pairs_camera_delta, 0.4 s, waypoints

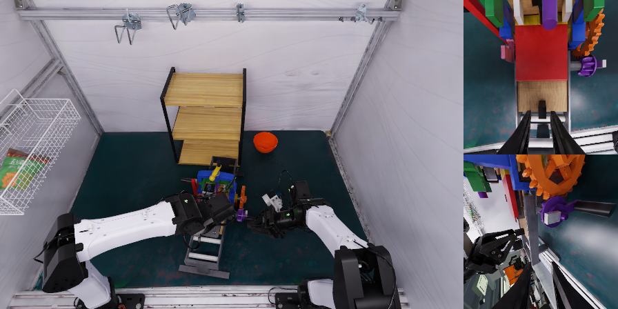R 70 236 791, -88 30 38, 48 64 60, 30. L -79 221 778, 5 28 96, 98 15 -10, 30. Camera 873, 0 -66 -75

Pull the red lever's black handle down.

R: position x=+0 y=-1 z=+0 rotation rx=-0.5 ry=+0.1 rz=-0.3 grip=-1 | L: position x=-20 y=-68 z=-47 rotation rx=+2.4 ry=+21.9 rz=+17.1 grip=+1
